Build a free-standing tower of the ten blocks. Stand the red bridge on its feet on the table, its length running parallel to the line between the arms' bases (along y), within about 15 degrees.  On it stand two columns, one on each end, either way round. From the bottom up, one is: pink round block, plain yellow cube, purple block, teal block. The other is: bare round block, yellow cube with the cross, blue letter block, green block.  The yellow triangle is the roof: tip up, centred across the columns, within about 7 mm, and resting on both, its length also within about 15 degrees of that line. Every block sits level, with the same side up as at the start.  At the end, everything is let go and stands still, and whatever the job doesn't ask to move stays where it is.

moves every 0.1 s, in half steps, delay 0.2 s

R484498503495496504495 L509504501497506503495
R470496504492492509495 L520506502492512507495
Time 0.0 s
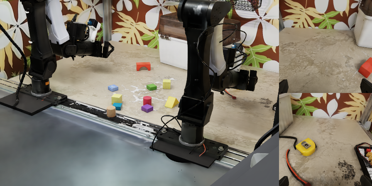C524 R588630568558528577581491442096 L459629650551523583585496448095

R445490506484486514492 L537510504486524513491
R431486509477482519494 L553506507482532517494
R420494506470480523491 L562508508479538520491
R418510501460480526494 L564520501477542525494
R415528491453480529492 L563528493474544528492
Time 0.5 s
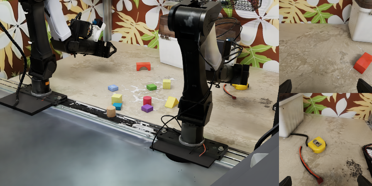C524 R578625571548535580587491452086 L465630651559533573578497438083

R415532487450482528494 L562534489473546532495
R415526485451482525491 L561540488474546534492
R415518485452482521494 L559540486474546536494
R416510484453482518491 L556540485476544536491
R418506484455482516494 L557538481479546537494
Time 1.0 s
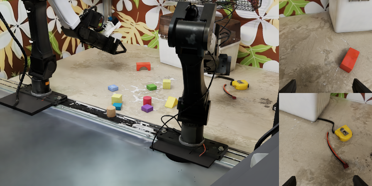C524 R560625573528560575595494469075 L478633653568552551561499421071

R420510483452484514491 L556536479479546537491
R421512480451484512494 L554534479481546538494
R419510479451482510491 L552532480484544539492
R421506478453482510494 L550532479484544539495
R423504478452482508492 L547534476486544541500
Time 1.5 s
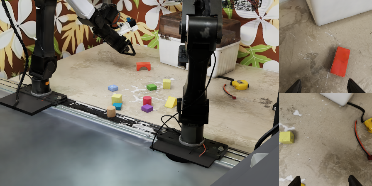C524 R543623574511578561599496487063 L490636655566570529539501408058

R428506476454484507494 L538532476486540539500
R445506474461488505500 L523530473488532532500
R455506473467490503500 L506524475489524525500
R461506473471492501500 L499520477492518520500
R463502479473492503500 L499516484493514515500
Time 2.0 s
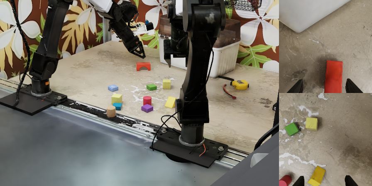C524 R530623575503590544600497501056 L500640654556582512518502402055

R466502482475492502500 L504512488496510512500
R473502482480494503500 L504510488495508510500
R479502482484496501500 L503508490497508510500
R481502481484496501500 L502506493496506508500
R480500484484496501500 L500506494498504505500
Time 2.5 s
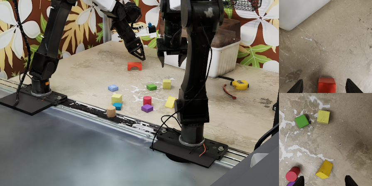C524 R524622574500594535600497506056 L500641653552585508512501401055

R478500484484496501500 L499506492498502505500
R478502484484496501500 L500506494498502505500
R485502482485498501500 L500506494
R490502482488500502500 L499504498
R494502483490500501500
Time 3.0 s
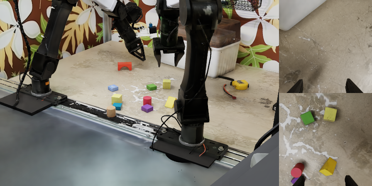C524 R521622574499595530600498510056 L501641652551586506511500401055

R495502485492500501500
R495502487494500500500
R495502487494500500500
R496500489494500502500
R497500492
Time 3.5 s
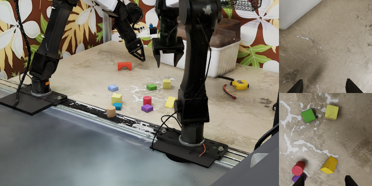C524 R521622573499596528600498510056 L500642652550586506511500401055

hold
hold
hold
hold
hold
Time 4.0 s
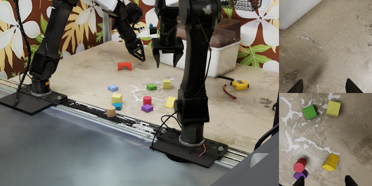C524 R521622572499596526600499510056 L500642652550586506511500401055

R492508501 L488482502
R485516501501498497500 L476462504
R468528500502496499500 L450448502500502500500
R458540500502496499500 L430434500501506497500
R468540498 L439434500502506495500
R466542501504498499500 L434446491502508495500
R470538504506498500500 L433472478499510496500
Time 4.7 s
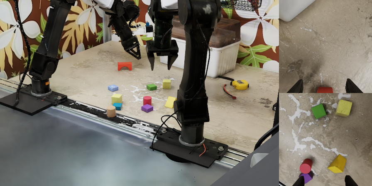C524 R514626571497597525599500514056 L493636655549587506511501401055

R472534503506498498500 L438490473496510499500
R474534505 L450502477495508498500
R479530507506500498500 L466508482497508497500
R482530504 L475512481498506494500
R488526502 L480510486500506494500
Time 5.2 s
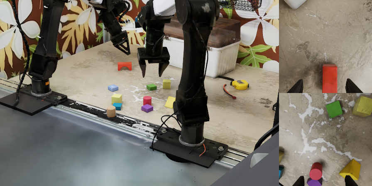C524 R507631571495596526599501516056 L483636653548588504507501400055

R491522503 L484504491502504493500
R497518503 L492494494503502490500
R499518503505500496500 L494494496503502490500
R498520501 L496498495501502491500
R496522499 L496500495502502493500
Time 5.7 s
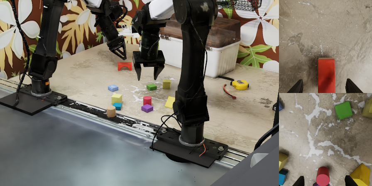C524 R504634571494596527599502517056 L481641652548588502505500400055

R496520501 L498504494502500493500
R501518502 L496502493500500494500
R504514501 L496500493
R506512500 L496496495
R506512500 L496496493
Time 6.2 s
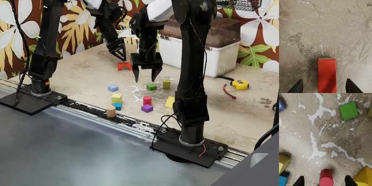C524 R502635571493596528598502517056 L481642652548587503504501400055

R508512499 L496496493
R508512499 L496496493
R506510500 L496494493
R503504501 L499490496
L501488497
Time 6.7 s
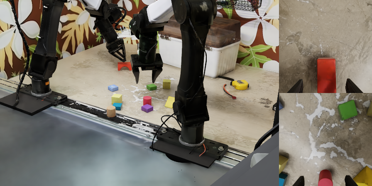C524 R503636571495596528599500517056 L480643652549587502505500400055

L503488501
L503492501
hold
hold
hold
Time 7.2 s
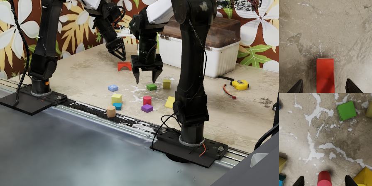C524 R503637571496596529599499517056 L480641652551586503504500400055

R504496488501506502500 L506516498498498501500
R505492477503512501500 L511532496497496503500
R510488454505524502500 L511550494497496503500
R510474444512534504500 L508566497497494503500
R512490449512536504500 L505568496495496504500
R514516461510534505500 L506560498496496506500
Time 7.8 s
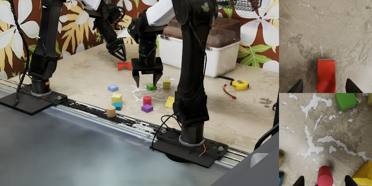C524 R503638565498596529600499509056 L481643652552585504505501400055

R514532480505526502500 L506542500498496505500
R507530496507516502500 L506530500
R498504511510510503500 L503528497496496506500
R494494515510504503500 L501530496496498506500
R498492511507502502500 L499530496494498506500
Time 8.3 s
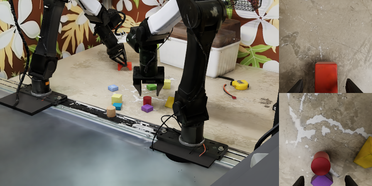C524 R506643558502595531600499496056 L482647652553585504506501400055

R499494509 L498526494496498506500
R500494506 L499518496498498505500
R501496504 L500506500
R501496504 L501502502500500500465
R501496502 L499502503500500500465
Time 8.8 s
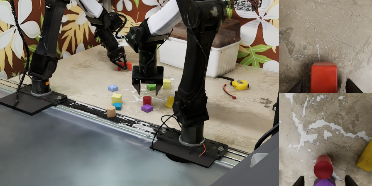C524 R505642559501594533600500495056 L482651651550586503507500400055

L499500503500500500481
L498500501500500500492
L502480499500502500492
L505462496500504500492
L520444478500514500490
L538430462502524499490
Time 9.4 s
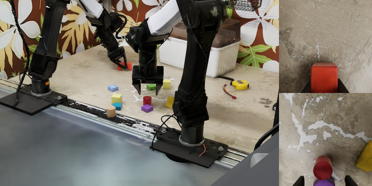C524 R505642559502594533600500495056 L481651651550587502507499400029

L551434447503532497490
L555442439505536496490
L553456438502536495490
L553464440502536495490
L554470441502538493490
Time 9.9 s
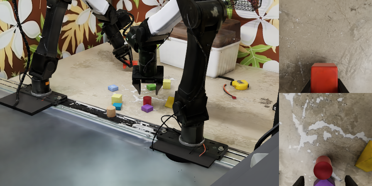C524 R505642560501594534600500495056 L490647642547588494491498400029

L556478441502538493490
L555488439500538494490
L553498438497538497490
L553502438497538497490
L548500443497534497490
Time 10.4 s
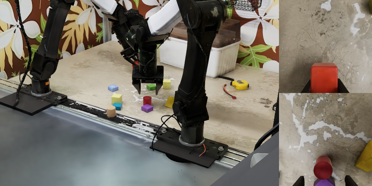C524 R505642560501594534600500495056 L500645631546587486470500405029

L536494456497528497490
L529492462497524497490
L527490468497520497490
L525492468497520497490
L523492467497518497490
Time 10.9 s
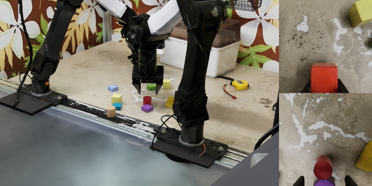C524 R505642560501594534600500495056 L508647624544588479456500410029

L518492473495516498490
L514490478495514498490
L514490480497514497490
L514490478497514497490
L516490473495514498490
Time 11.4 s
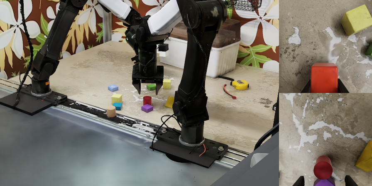C524 R505642560501594534600500495055 L511648621542588476450500413029

L515490476495512498490
L511488482495510498490
L506488485495508498490
L505486490497508497490
L504486488497506497490
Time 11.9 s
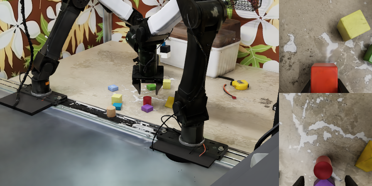C524 R505642560501594534600500495055 L512649619541588475447500415029

L505486490495506498490
L505488490495506498490
L504490492
L500498494
L496502495
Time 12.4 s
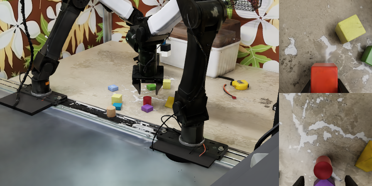C524 R505642560501594534600500495055 L513647618542587472445500417029

hold
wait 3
L499512498
L501522496
L499526496
L499528496
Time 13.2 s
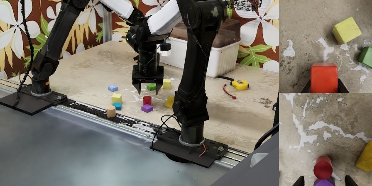C524 R505642560501594534600500495055 L513647618541586471444499417029

L500522500
L501514502
L501508502
L500508500
L498508501
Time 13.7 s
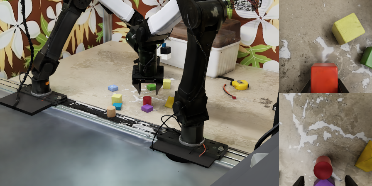C524 R505642560501594534600500495055 L513650617541587471444499417029

L498508501
R499514504 L498506501
R496528508 L501504502
R496546508
R498560507 L501502502
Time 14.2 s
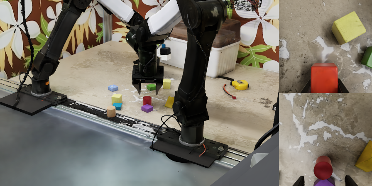C524 R505642560501594534600501495055 L513651617541586471444499417029

R498552505 L498502501500496500526
R497536510 L498504501500496500526
R496520512 L497482499501498502518
R497514510 L501456502
R499514504 L496426499
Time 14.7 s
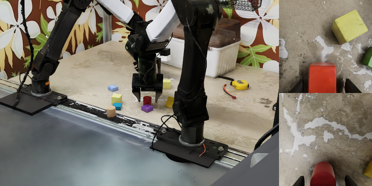C524 R505649560501594534600500495055 L513652617541586471444499417053

R503516501 L496398499
R502516499 L494388500505502496500
R504516499 L480380492508504497500
R504514499 L465384484506506500500
R502508499 L459406480505506502500
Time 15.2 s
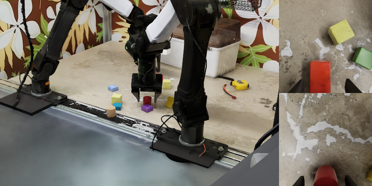C524 R504651561501594534600501495055 L512641616541587471445498417053

L447426476508508504500
L437444471510510505500
R500500500500502500465 L424460464511512507500
R500502500500502500465 L417470461511512509500
R502502499500502500480 L419476462511512509500
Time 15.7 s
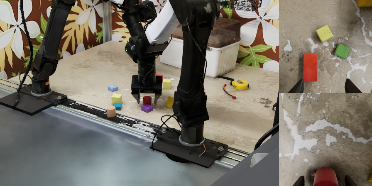C524 R504651561501594534600501495040 L504630611538588471442498418053

R502500499500502500492 L420478464513512508500
R504482507500496500492 L423480465513514508500
R508464516499492498492 L421482466513514506500
R510450541500478500490 L421484466511514507500
R507438565501464502490 L419488466511512509500
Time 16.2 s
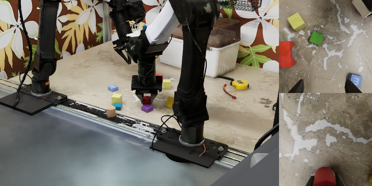C524 R505651561502594533600499496028 L490629603531591473437498422053

R505444576501454504490 L426488468511512509500
R504458575498446501490 L433490472511512507500
R502476567496442499490 L452494470508516506500
R500480568496440499490 L468498467508522504500
R499480570498440501490 L479504450505534502500
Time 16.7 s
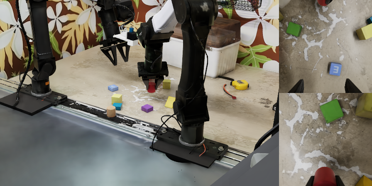C524 R509643576495594534599500514028 L478628597527593474433499426053

R500478574501440502490 L480510435505542502500
R499480572501440502490 L481510426504548501500
R499480572501440502490 L483510425506550498500
R499482570499440503490 L486508429505550496500
R498484568499440504490 L489508430504550494500
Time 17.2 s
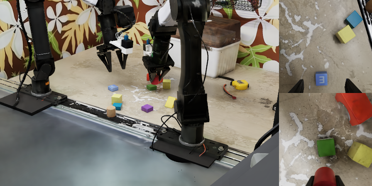C524 R512642592487594531590498543028 L477631583517593469417497445053

R499488566499440504490 L491508429504550494500
R500490561498440505490 L493510429504550494500
R499494559497442503490 L493514429503552497500
R500496557497442503490 L491520431504550499500
R498498539496450506490 L491522431503550501500
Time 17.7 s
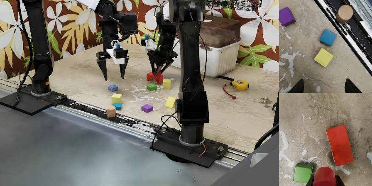C524 R515642610479594526573497569028 L476634566509593465403500475053

R495500523494460506490 L493520430504550499500
R491496499494472506490 L496518434503550497500
R486492490494482506490 L500514439502546495500
R487488486494488508490 L507506458502534493500
R486488490496492508490 L510504467502530493500
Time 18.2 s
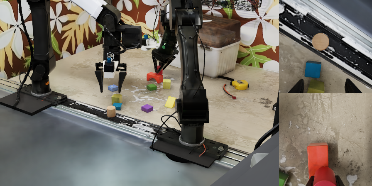C524 R516643617475595521557497582028 L473640551495594465400497507053

R487488494496494508490 L509502471501526496500
R488488496498494507490 L508502474501524496500
R490490497498496507490 L507502477501522496500
R492496496498496505490 L504498482501518496500
R496500495 L506496485501514497500
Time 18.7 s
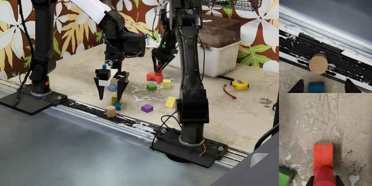C524 R515642616473594519555499584028 L473642544491593466403499522053

R499500498 L507498489501512497500
L505500490501512497500
L505504490501512497500
L503502490501512497500
L504498494501510497500
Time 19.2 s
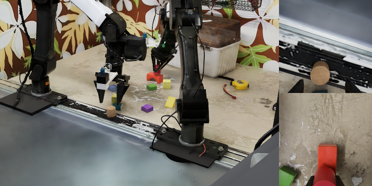C524 R514642615471594518554501584028 L474644541489593466404499528053

L504494499501506497500
L504492501
L505492502
L505492502
L503492503
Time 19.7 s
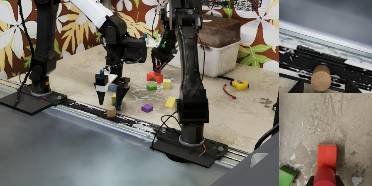C524 R514642615471594518554501584028 L474645540489593466405500530053

L501494504
L499496504
L497498503
L497500503
hold
